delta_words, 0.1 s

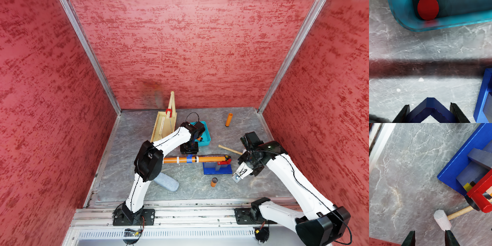R 299 720 304, 0 99 15, -65 -12 75, 32. L 23 810 431, 0 100 1, 100 0 1, 42. Camera 888, 0 77 64, 100 0 0

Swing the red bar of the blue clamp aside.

R left 4 down 2 away 8 tipaway 1 tipleft 1 open 1 L left 1 up 32 away 8 tipaway 6 close 42
